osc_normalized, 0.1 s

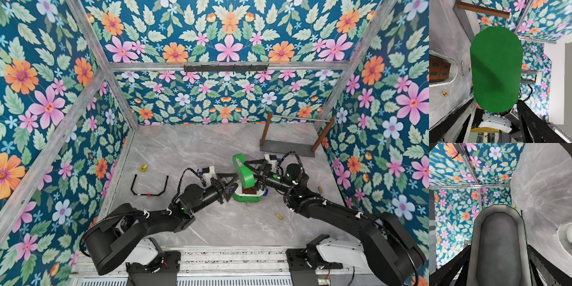R 283 -59 219, 49 86 -11, -10 -7 -99, 82. L 236 -9 221, 49 -87 3, 9 9 99, 64. Camera -114 71 888, 63 0 -78, -2 -100 -1

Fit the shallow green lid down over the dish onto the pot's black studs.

[0.000, 0.000, 0.000, 0.000, 0.000, 0.000, 0.13, 0.002, -0.010, -0.002, 0.006, 0.004, 0.001, -1.00]
